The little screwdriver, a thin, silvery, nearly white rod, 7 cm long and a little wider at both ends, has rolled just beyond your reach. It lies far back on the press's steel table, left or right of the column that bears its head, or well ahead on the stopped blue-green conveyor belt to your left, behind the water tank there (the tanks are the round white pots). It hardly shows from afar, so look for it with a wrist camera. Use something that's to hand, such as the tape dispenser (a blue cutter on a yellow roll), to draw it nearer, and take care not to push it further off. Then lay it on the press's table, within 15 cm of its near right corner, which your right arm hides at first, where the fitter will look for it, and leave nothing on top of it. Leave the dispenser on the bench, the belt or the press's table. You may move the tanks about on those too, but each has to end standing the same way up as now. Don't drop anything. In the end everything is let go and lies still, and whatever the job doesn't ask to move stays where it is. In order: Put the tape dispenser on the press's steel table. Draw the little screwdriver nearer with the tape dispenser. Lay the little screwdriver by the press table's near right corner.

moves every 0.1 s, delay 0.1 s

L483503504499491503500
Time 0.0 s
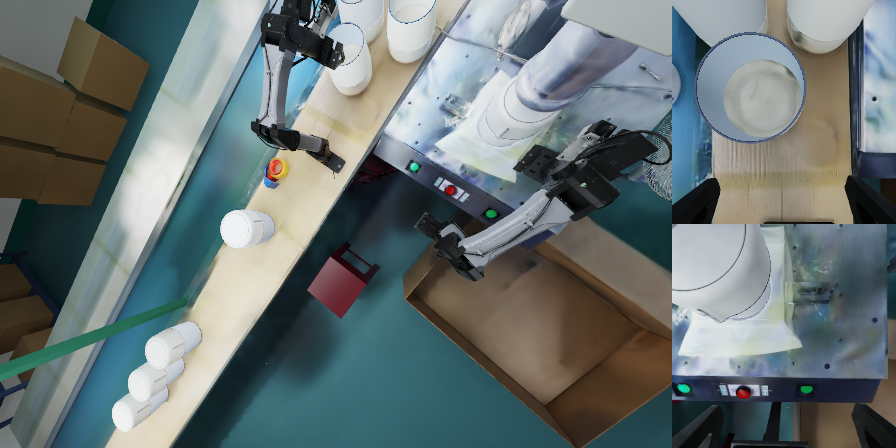C606 R592677289525591534580501440092 L447676389526589537582500443092

L466505507499482506500
L446510510497473507500
L433513509495467507500
L422516503493463505493
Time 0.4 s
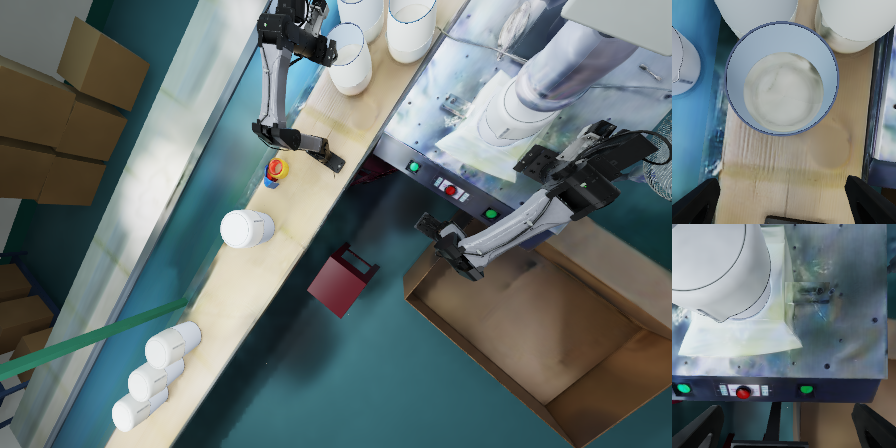C606 R592677289525591534580501440092 L437678392516590540590503457092

L418517496491461502493
L417520486490460500493
L419521478490460498500
L424525469489460497495
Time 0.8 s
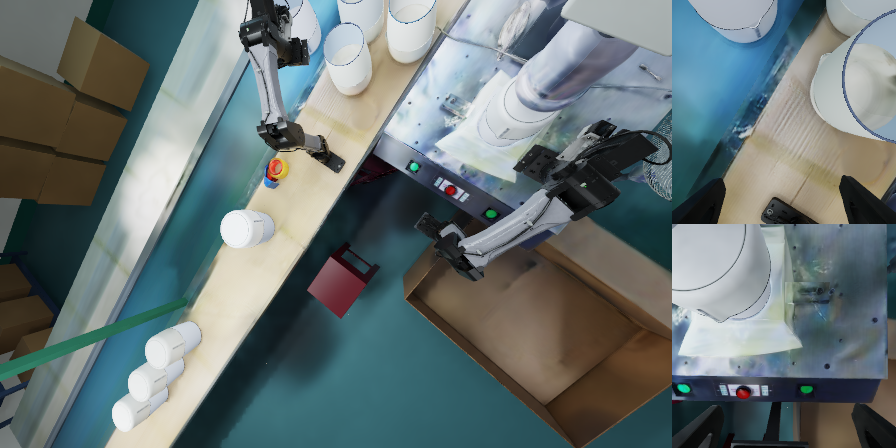C606 R592677289525591534580501440092 L409683393497593537600504499083

L428527463489460496500
L434529456490460494495
L437531452490460494500
L442533448492460493500
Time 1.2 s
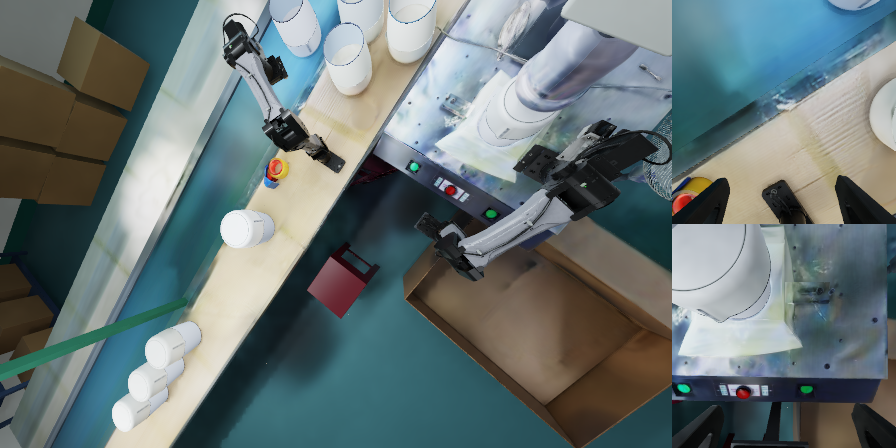C606 R592677289525591534580501440092 L384691381487596523590502543077

L445534447493460493500
L450536443495460493494
L454537440496461494494
L462539436496461494493
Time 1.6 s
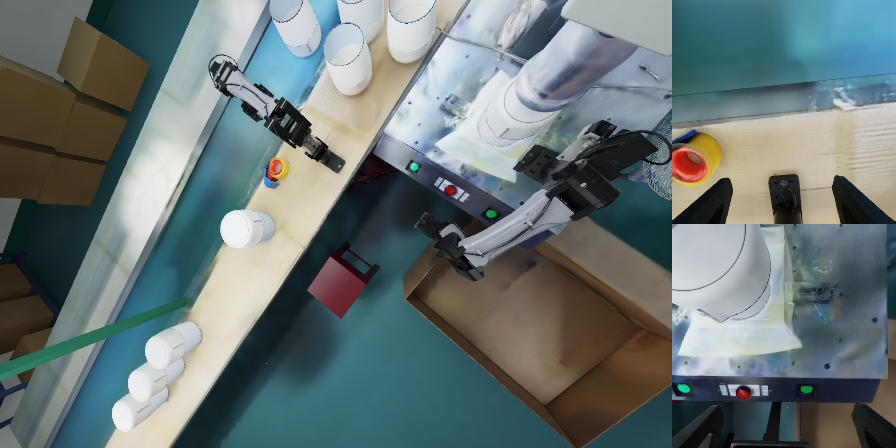C606 R592677289525591534580501440092 L366703362488599510562500578072

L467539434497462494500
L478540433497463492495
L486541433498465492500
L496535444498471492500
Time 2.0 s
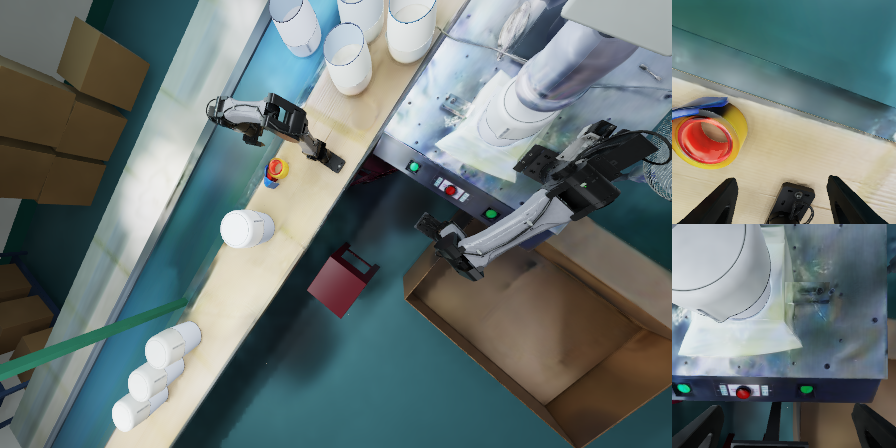C606 R592677289525591534580501440092 L356716340493600502524500597065

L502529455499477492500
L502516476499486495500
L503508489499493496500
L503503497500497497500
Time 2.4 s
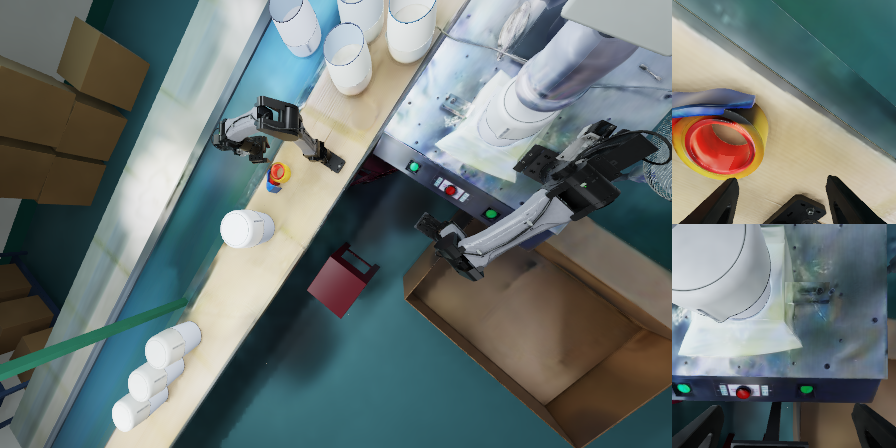C606 R592677289525591534580501440092 L354724326499600500500500600064

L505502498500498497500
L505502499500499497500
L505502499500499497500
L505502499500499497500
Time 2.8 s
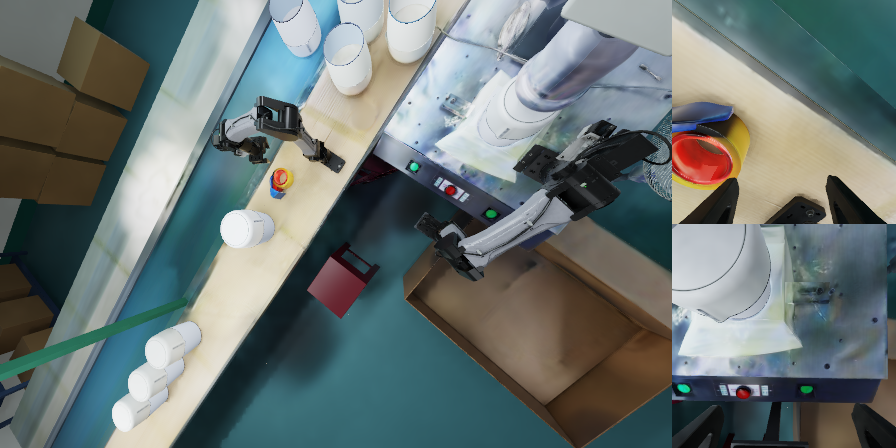C606 R592677289525591534580501440092 L354725326498600500500500600064

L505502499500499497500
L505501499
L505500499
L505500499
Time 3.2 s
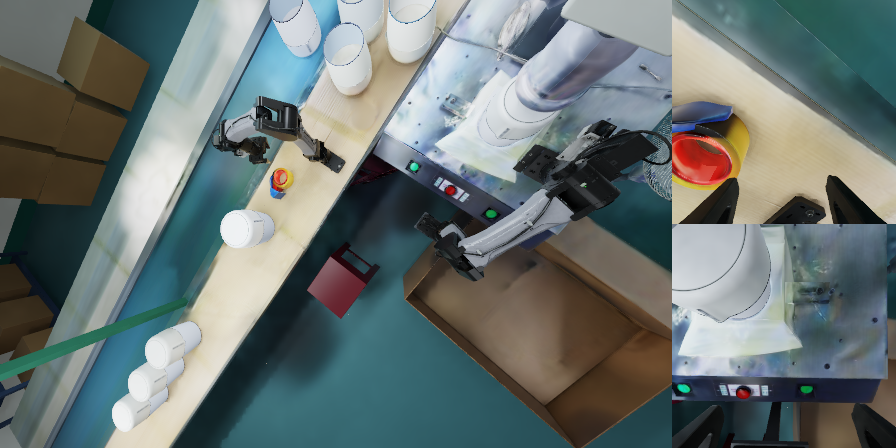C606 R592677289525591534580501440092 L354725326499600500499500600064

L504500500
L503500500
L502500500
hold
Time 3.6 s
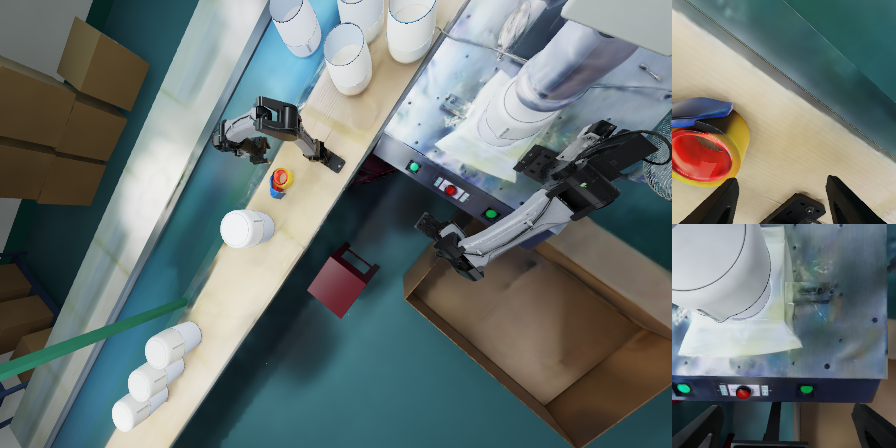C606 R592677289525591534580501440092 L355725326501600500499500600064

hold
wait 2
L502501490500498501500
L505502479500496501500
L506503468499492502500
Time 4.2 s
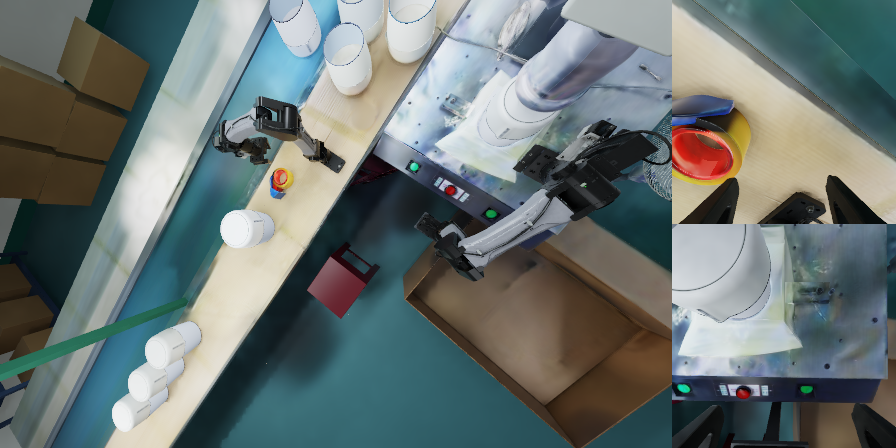C606 R592677289525591534580501440092 L356725324502600500496500600064

L504502464499491505500
L500505470499493507500
L495509477498496508500
L489513487498500509500
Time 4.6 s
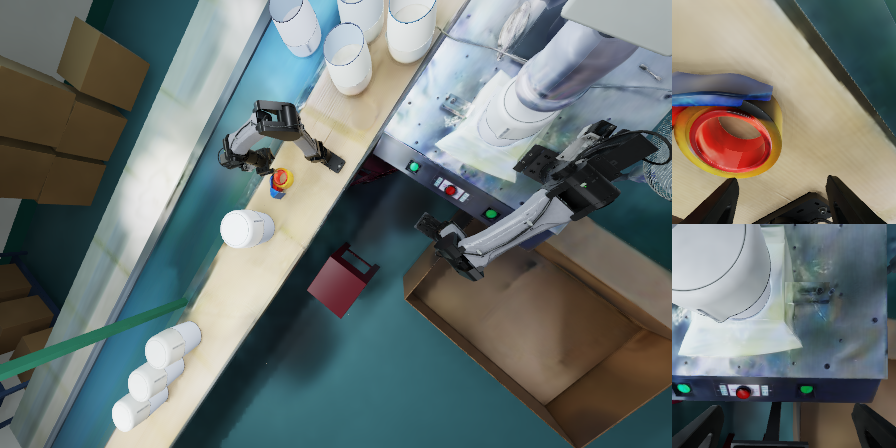C606 R592677289525591534580501440092 L360729314505600501482500598064

L485516493497502509500
L483520495497503509500
L483523495498503508500
L489526497498503505500
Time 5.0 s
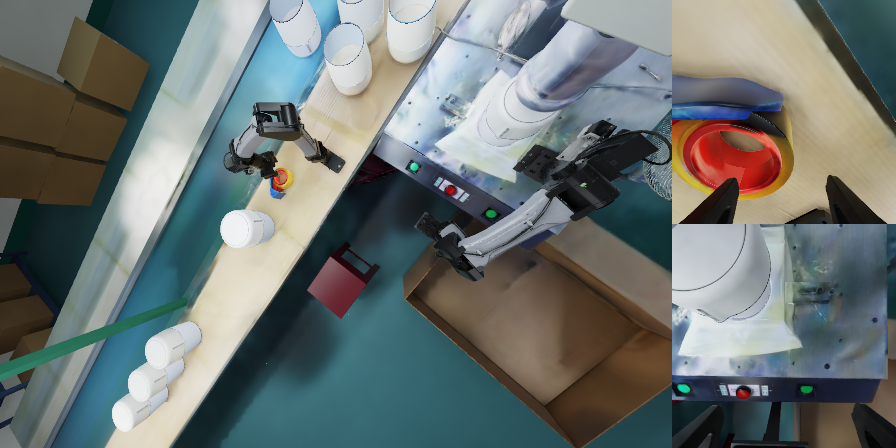C606 R592677289525591534580501440092 L360735312503600501480500598064

L495529499499503502500
L494519499499503502482
L490510498499503504482
L487502497498502506460
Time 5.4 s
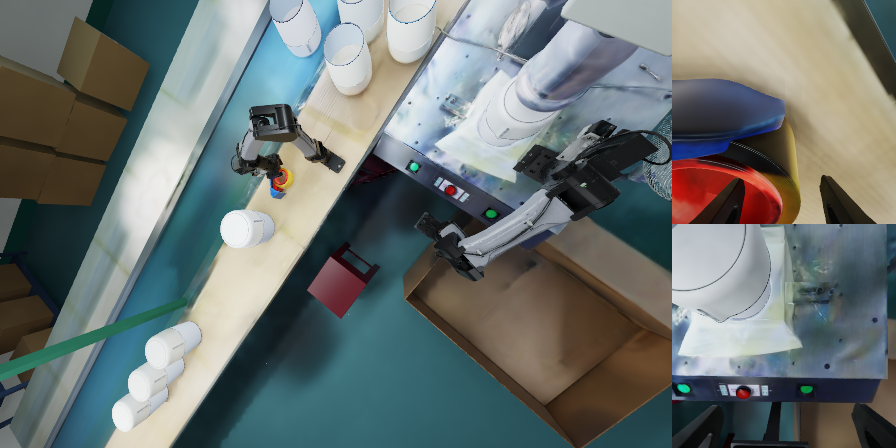C606 R592677289525591534580501440092 L362743312506600501480500598051

L489501498499502505463
L491501499499502504478
L492500499499502504487
L499500501500502501486
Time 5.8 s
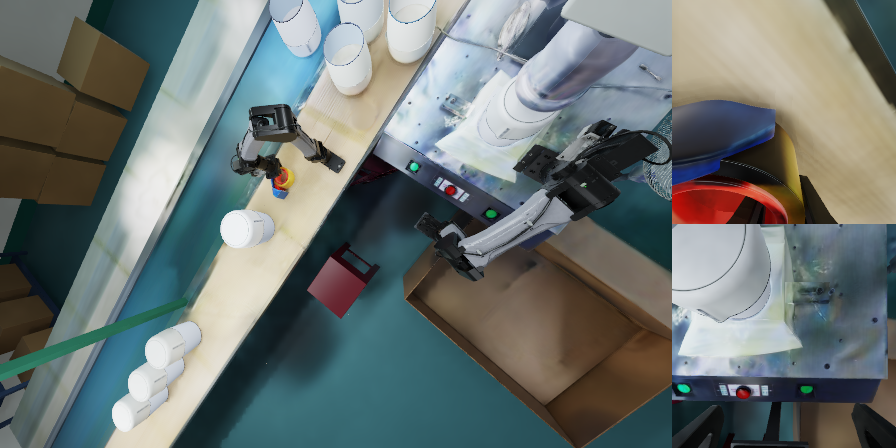C606 R592677289525591534580501440092 L361743312504600500480500598024

L506500503501502497486
L507490503501502497490
L507480503
L502471502500502501490
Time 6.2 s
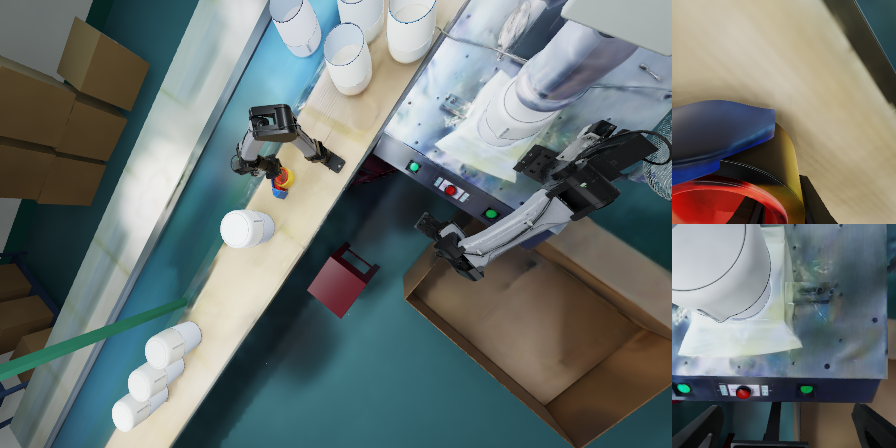C606 R592677289525591534580501440092 L361743312505600500481500598024

L495461500499501504490
L491465499499501506490
L493474499499501505490
L500484501
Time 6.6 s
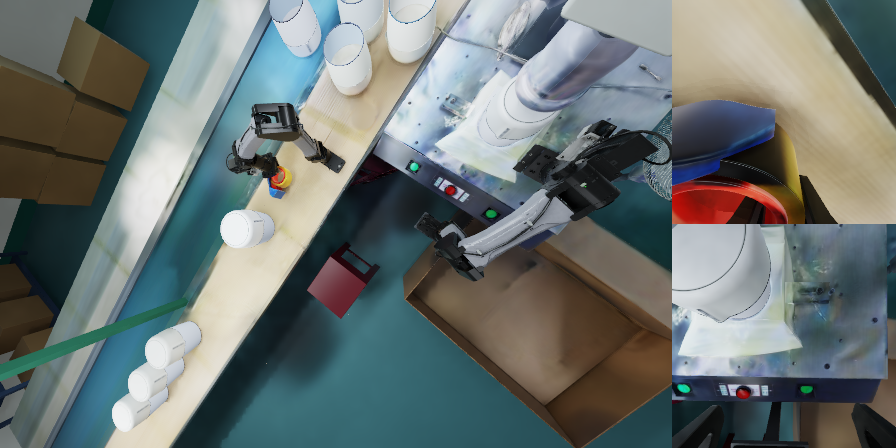C606 R592677289525591534580501440092 L360737311502600500482501598024

L502487501
L500487501
L499487501
L498488500
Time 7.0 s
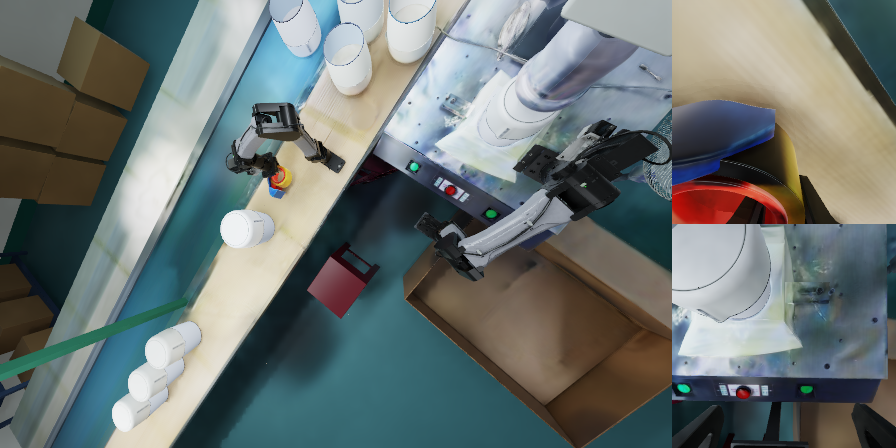C606 R592677289525591534580501440092 L361736312503600500482500598024

L497491500
L498496500
hold
hold
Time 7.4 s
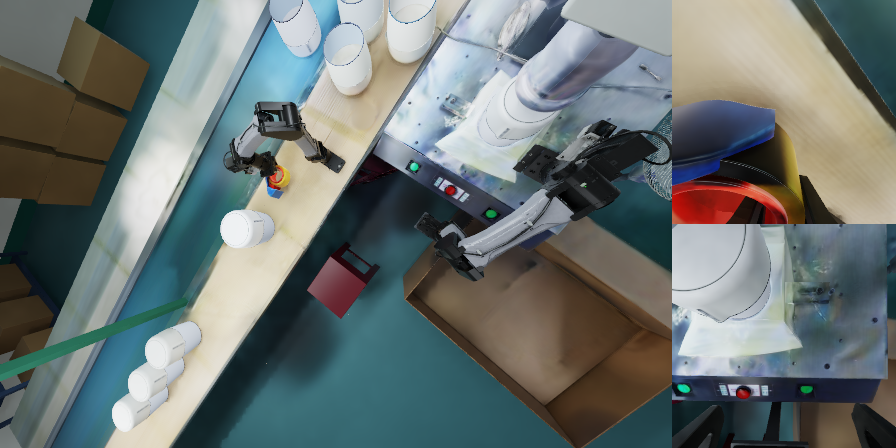C606 R592677289525591534580501440092 L361733312501600500482501598024

hold
hold
L505492512501505497490
L510484524501509494490
L509473541501518495490
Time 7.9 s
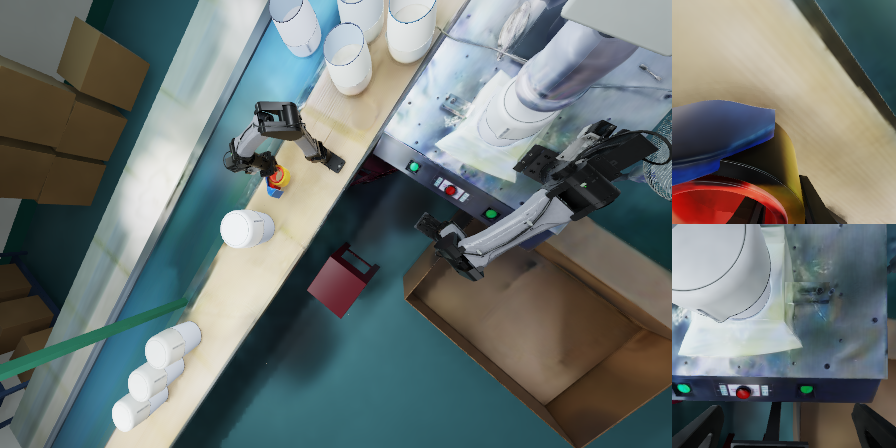C606 R592677289525591534580501440092 L361732313503600500484500599024

L508466551500523497490
L513465558500527498490
L519468561500529498490
L528473561499530497490
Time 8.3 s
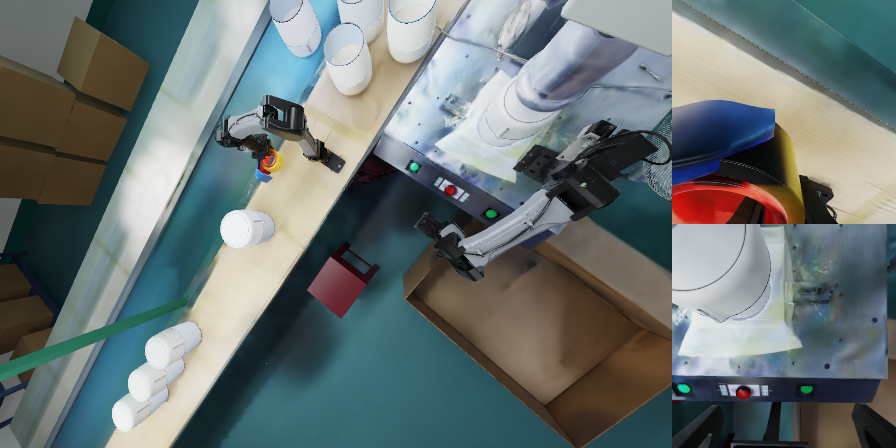C606 R592677289525591534580501440092 L361722331501600499516500599024

L533475560499530497490
L539477557499530497490
L543478554499530498490
L551481548499531498490
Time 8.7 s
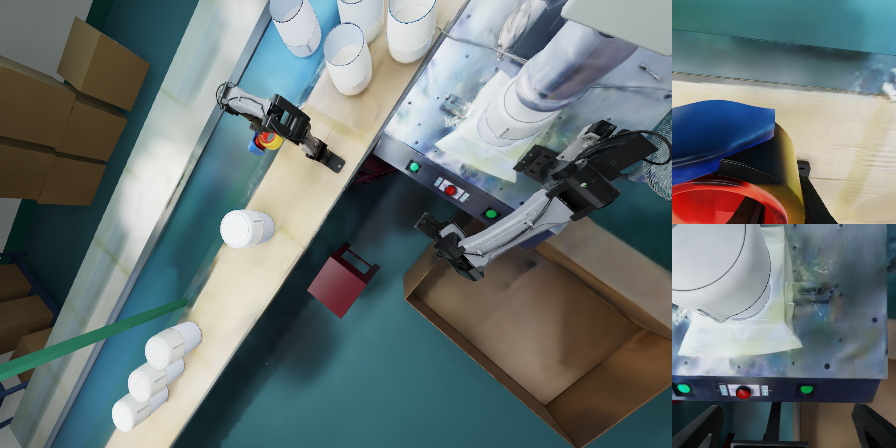C606 R592677289525591534580501440092 L370713353501600499554500584024

L556484543499532499490
L563487533499533499490
L567488527499533499490
L570489516499534500490
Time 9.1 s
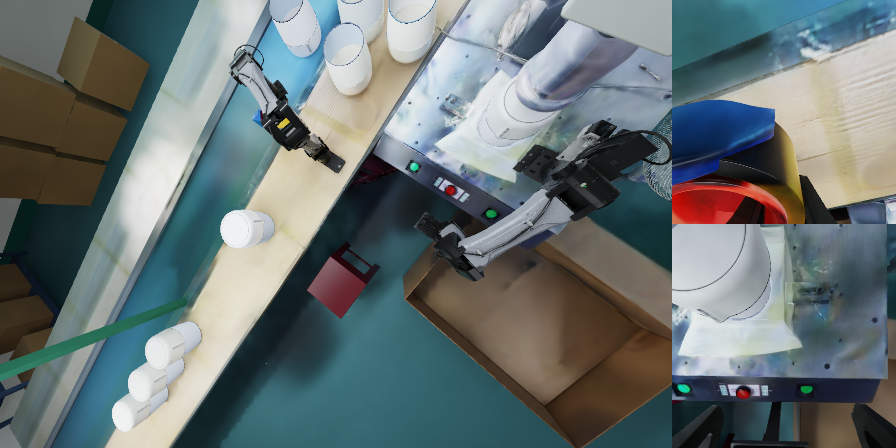C606 R592677289525591534580501440092 L389708369500600499585501553024

L571490509500535500490
L572492500500537500490
L572494494501538500490
L571497487501540500490
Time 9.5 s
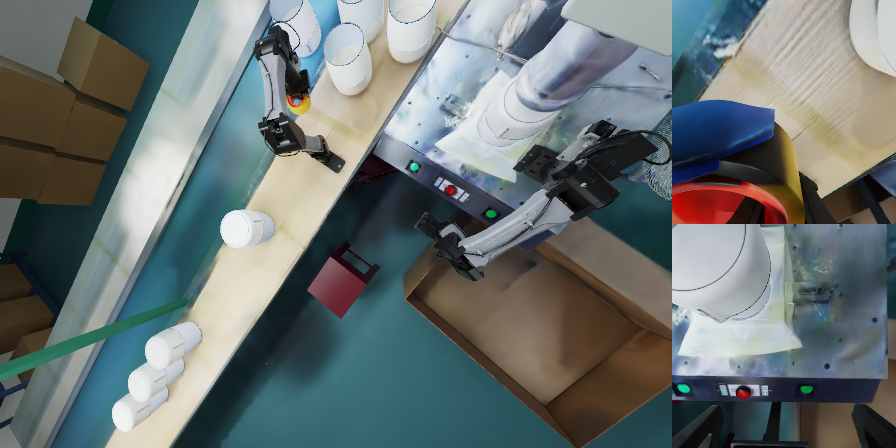C606 R592677289525591534580501440092 L414704373500600500600500507024

L571499481500541500490
L567501472500543500490
L565503466500544500490
L560506459501549500490
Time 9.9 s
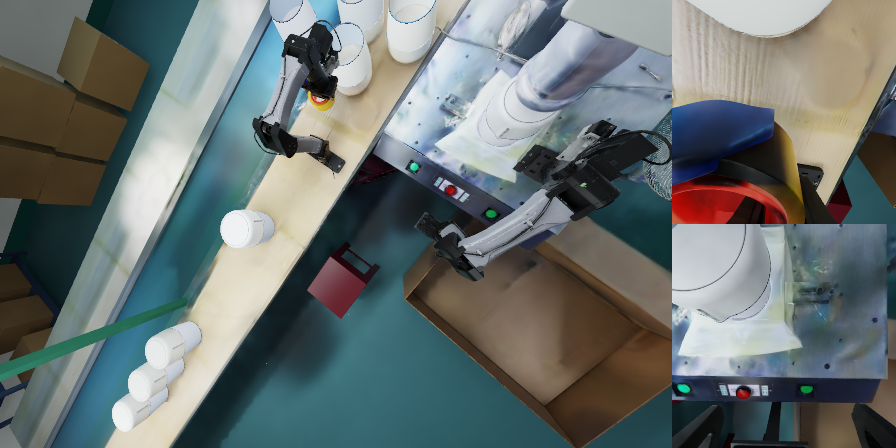C606 R592677289525591534580501440092 L439703366501600502589500455024

L557508455501553499490
L551513458502557499490
L547519462502559499490
L544526469501561501490
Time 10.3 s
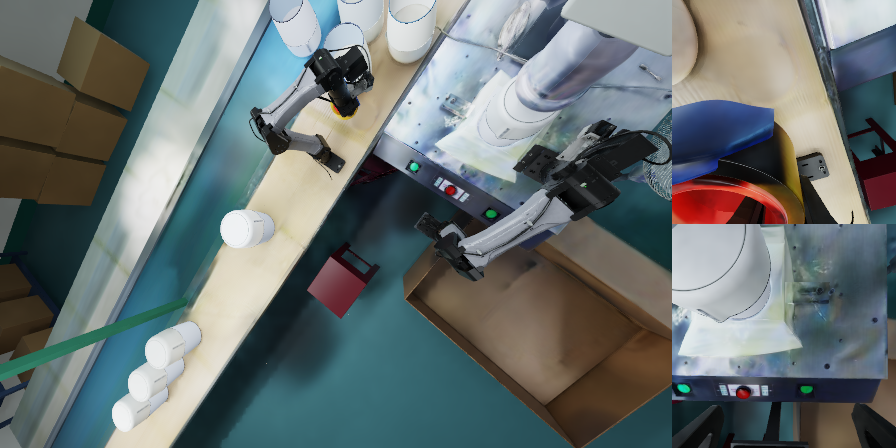C606 R592677289525591534580501440092 L457704349503600502547501411024

L542531474501563502490
L540532485501564502490
L538530492501565501490
L535527502501565501490
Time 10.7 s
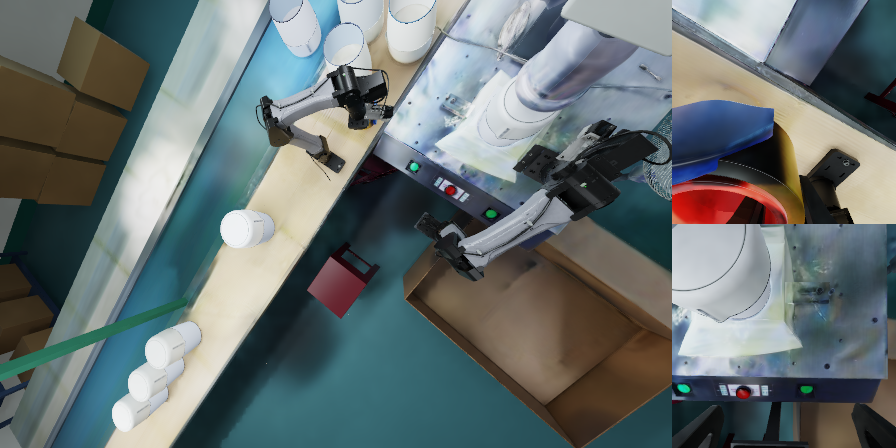C606 R592677289525591534580501440092 L468710340501600501484501401024

L534524507501565500490
L535520511501566499490
L537516513501566497490
L540515515501564496490
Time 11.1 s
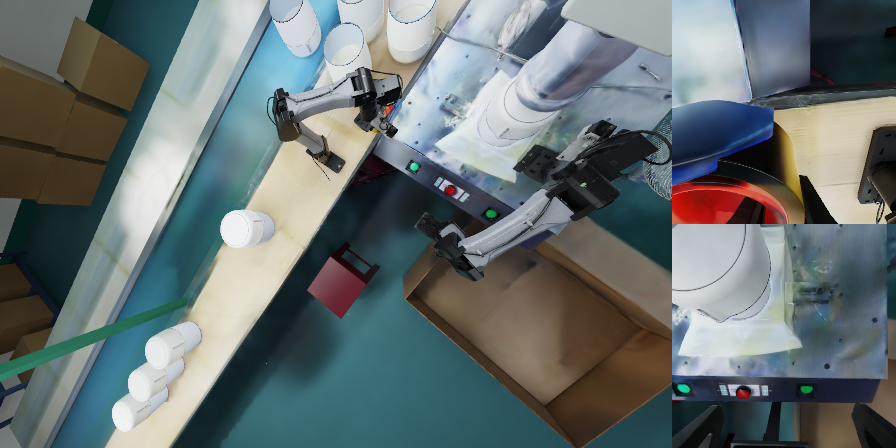C606 R592677289525591534580501440092 L475716341497600500429498429024

L540517515501562496490
L541520516502554496490
L542521518502547496490
L542526517502536496490
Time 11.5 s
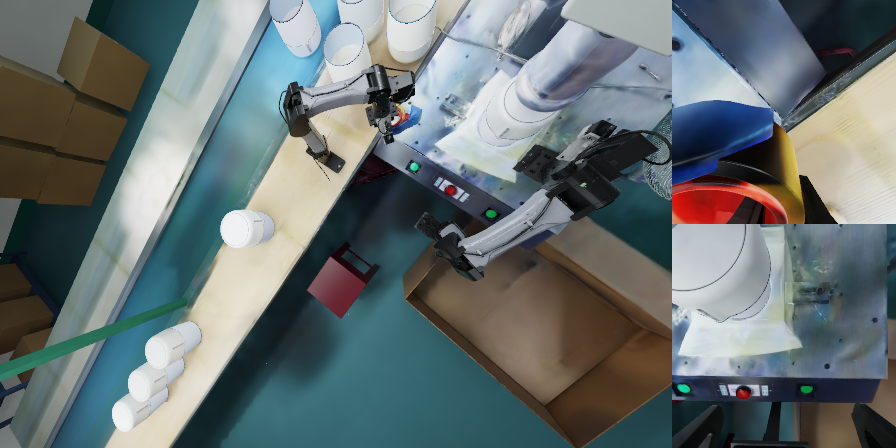C606 R592677289525591534580501440092 L485720345499600500402499480024

L541531516501527497490
L531533512501518498490
L521532509501511499490
L513527506501506498490
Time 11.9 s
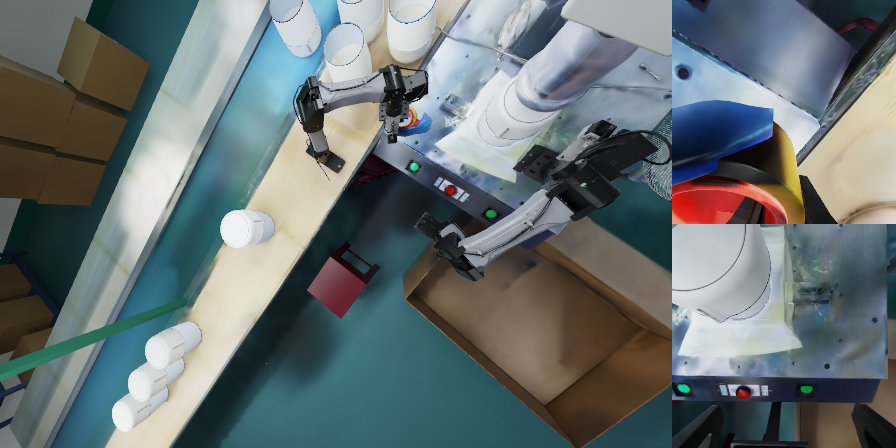C606 R592677289525591534580501440092 L495728348500600500400500507024

L507526505
L500529502499501502490
L495532501499500504490
L495527501499499504490
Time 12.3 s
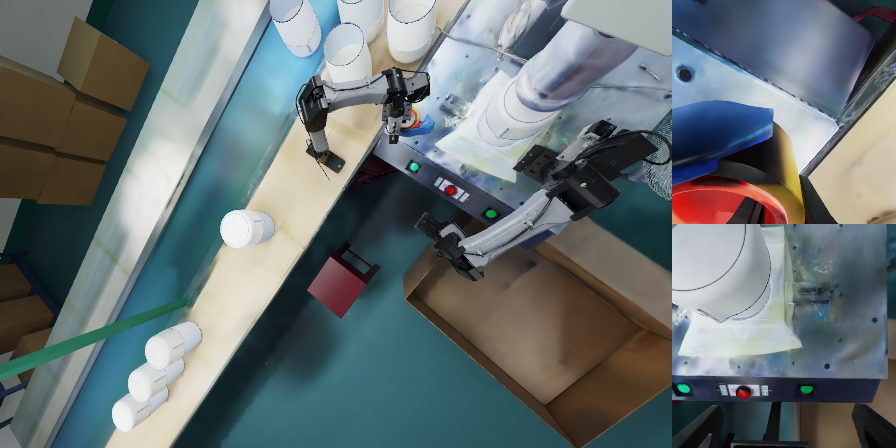C606 R592677289525591534580501440092 L497731349503600501401503511024

L495523501499499503490
L497518501499499503534
L497517501499499502534
R503500497500506501500 L489516499498499506523
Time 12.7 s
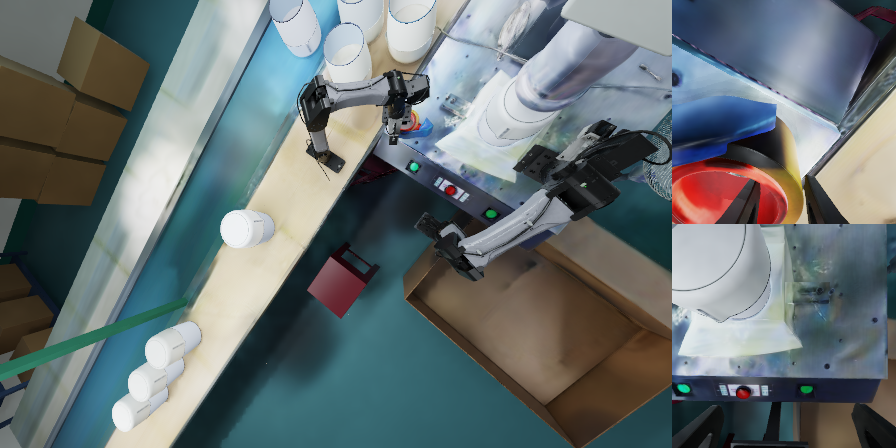C606 R592677289525591534580501440092 L497734349502600501401502511045

R505501494499513501500 L481516496497499510500
R493506495498520503500 L478501495496499511500
R480511498497525505500 L476487495496498512500
R458518505496526507500 L482468498497493509500
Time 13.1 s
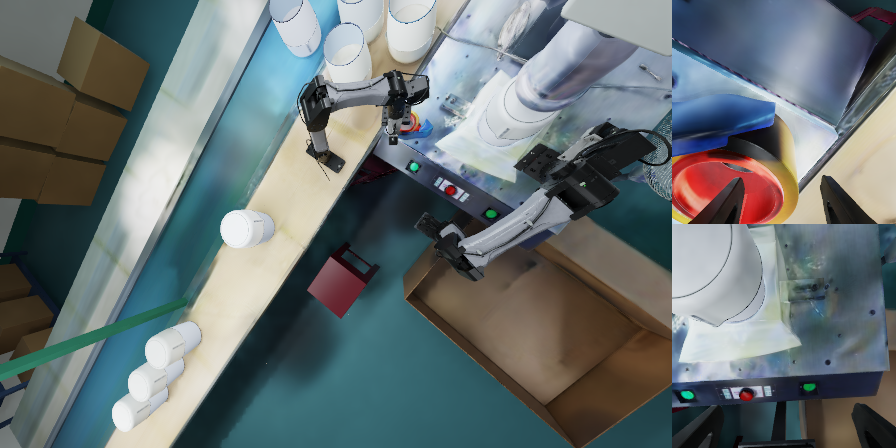C606 R592678289526591531574502432092 L496734348500600500401500511056

R444520508495527508500 L492453502499488503500
R433521509495529510500 L482455508500475502500
R431523509494532511500 L466461512499464503500
R430527510492532512500 L447468518498452505500
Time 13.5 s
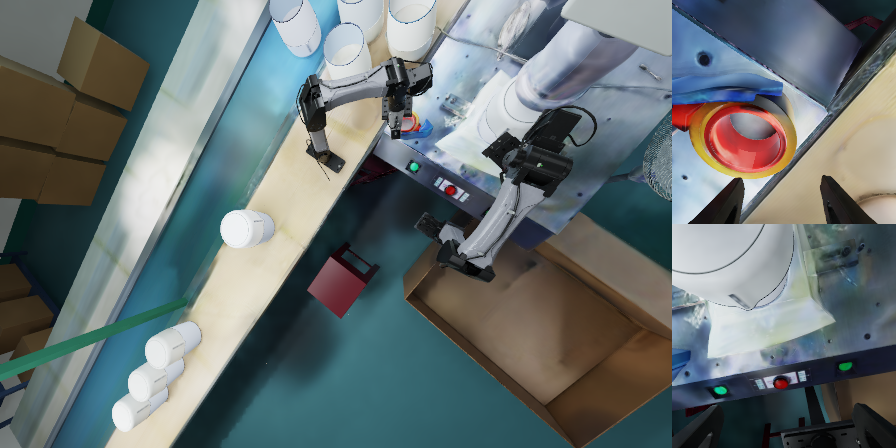C606 R572684297522594525563506423092 L496722350501600500400501499056

R431531514490531513500 L439471522498445505500
R437535520487530515500 L436475523498442505500
R443534524487529515500 L433480521497442505500
R451530528489528517500 L439485518496447505500
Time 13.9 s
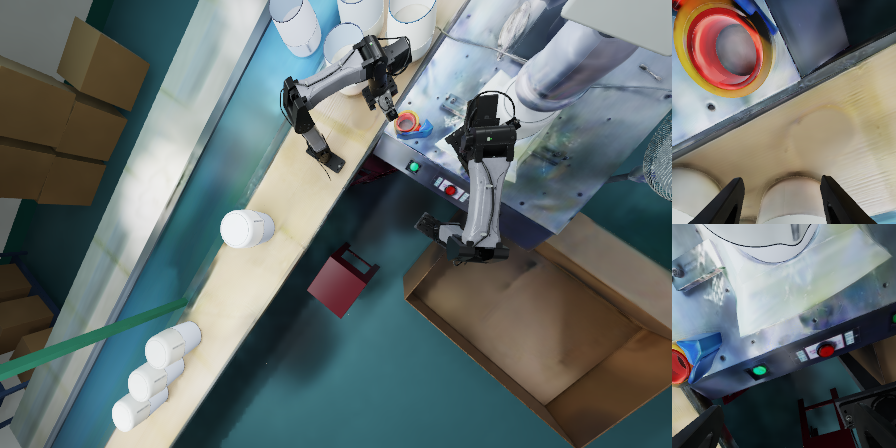C606 R549694305512598514545507411092 L481710360503600502414503450056

R455525532492526518500 L445487516496452505500
R461523538493525520494 L456490512496462504500
R464523544494525522494 L465492509497470503500
R467525547495525523493 L477495503498481502500
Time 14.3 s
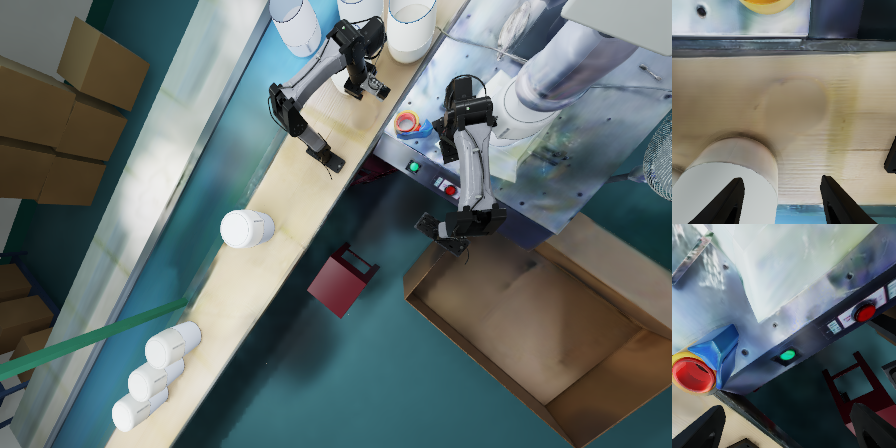C606 R537703316499600504522504403088 L467705368501600502445502417056

R470526548495525524500 L486497498498489502500
R473525548495524523495 L492498495498494501500
R477525549494523522500 L494499495498495502500
R482524542494519518500 L494499496498496501500
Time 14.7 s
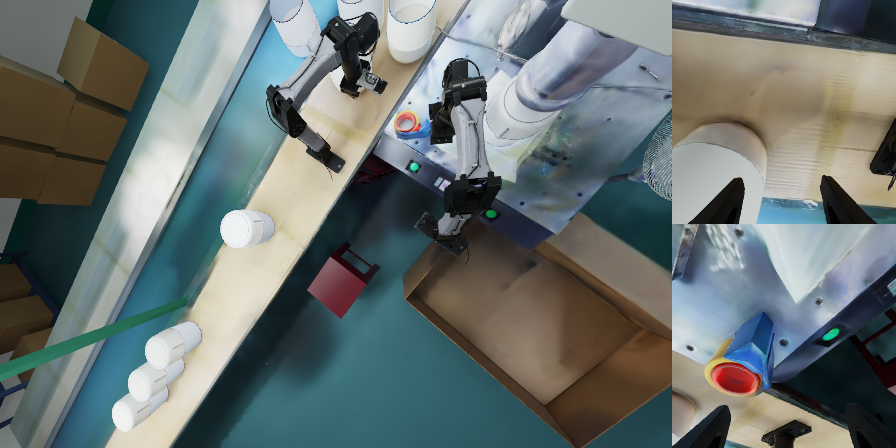C606 R529712332479598503500503400082 L464704369501600501453501412056

R486523534494515515500 L494499496499496501500
R490515518495510510500 L495499497499497501500
R494507508496507507500 L497500497
R496502501496504505500 L498501498
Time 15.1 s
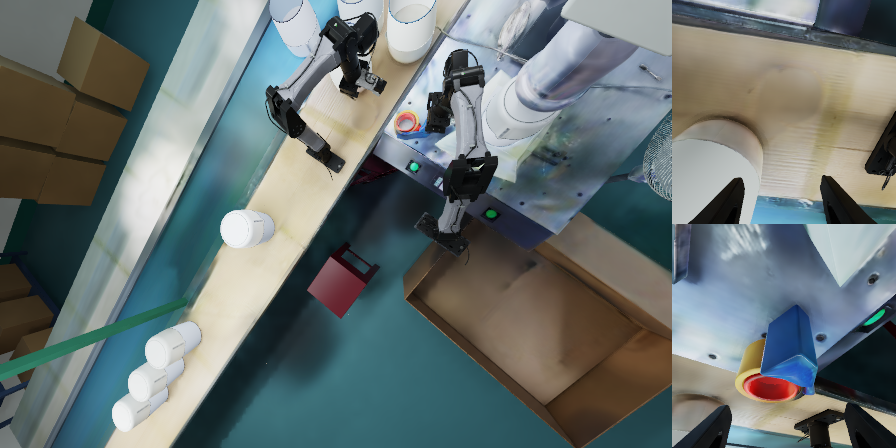C606 R526719342469595504488500401081 L463704369500600501456501410056

R497501499496503504500 L499502499
R498502499496503503500
R499504498496503503500
R499504497495502502500
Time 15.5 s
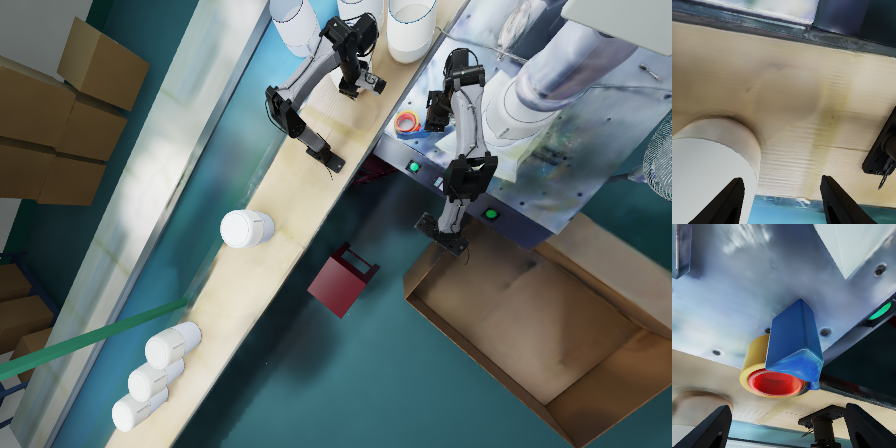C606 R525719343467594505486500401081 L462704369500600500457500410056

R499504496496501501500
R499502495497500501500
R500500493
R500500494
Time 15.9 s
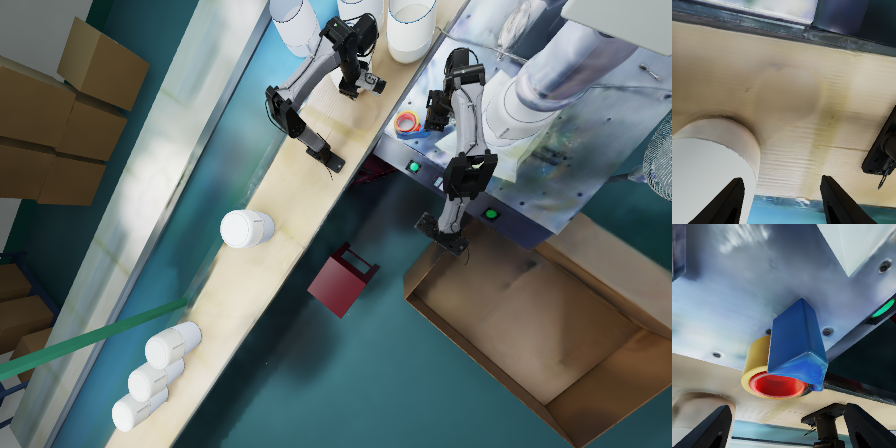C606 R525720343465594504484498401081 L462704368499600500457500410056

R501500495
R501500496
R500500498
hold
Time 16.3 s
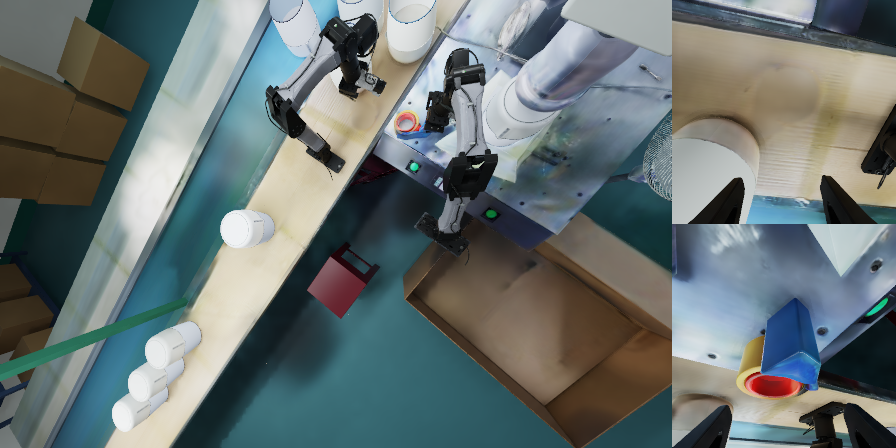C606 R525720342465594502484496401081 L462704368499600500457499410056

hold
R497509503503500504500
R494517507505501509500
R495523508506501508500
R497516513509501506500
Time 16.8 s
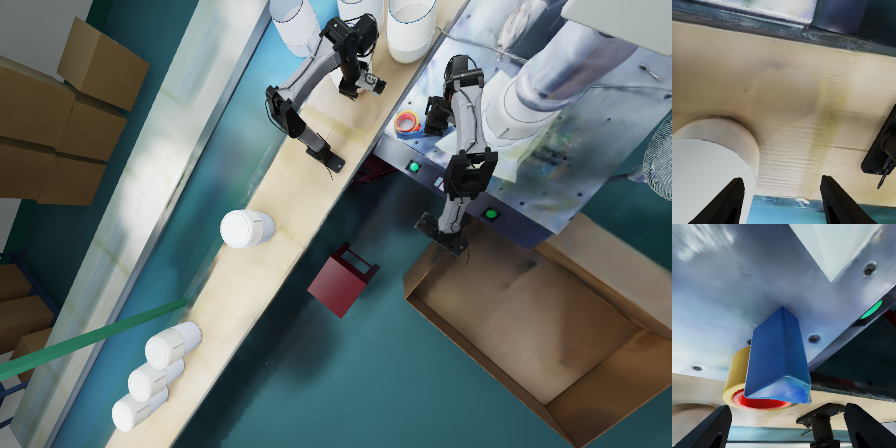C606 R524726339462592498483490402081 L462704368499600500457499410056

R497512516511500504500
R497511516511500503500
R498512511509500502500
R498513508507499501500
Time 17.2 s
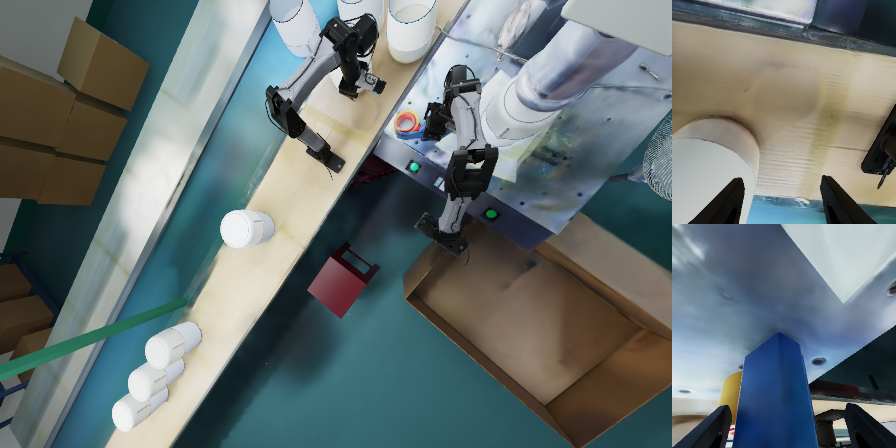C606 R524734339458591498482490402081 L462704368499600500457499410056

R499506508507499501500
R499499511507499500500
R499496511507499500500
R499495510506499500500
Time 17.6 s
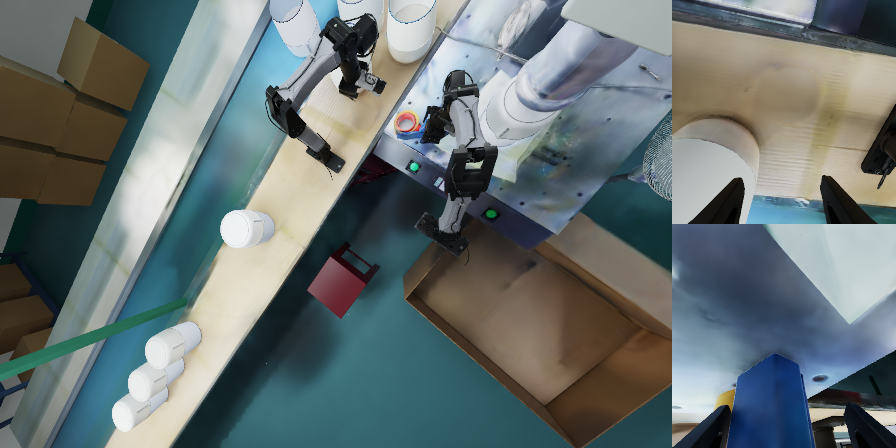C606 R524738338458591498482490402081 L462704368499600500457499410056

R499495510506499500460
R499495510506499500460
R499495508505500500470
R499495506504500500480
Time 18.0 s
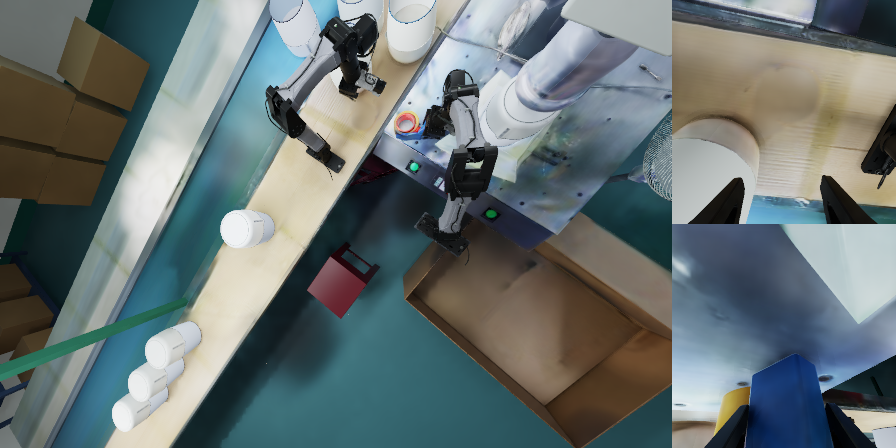C606 R524738340458591500482492402053 L462704368499600500457499410056

R500496498501500500480
R502497490496500499480
R504486487494500496490
R507475485493501492490
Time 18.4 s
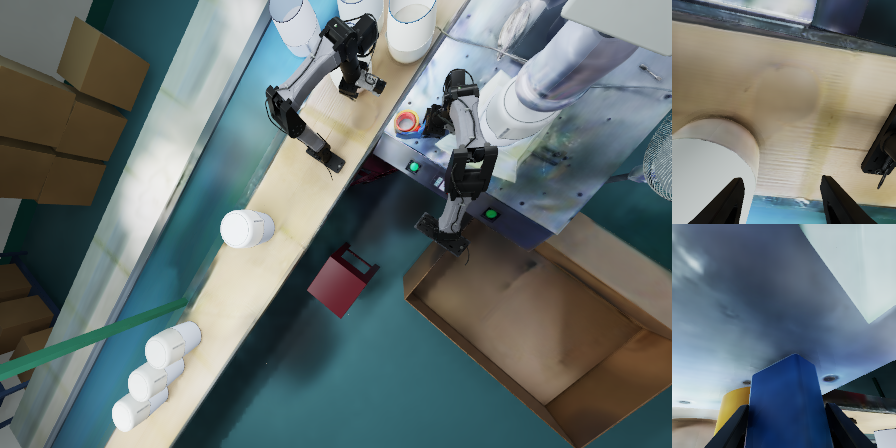C606 R524737340458591501482493402053 L462704368499600500457499410056

R511460479492501486490
R514449476492501481490
R515439473496497476490
R515431471499494472490
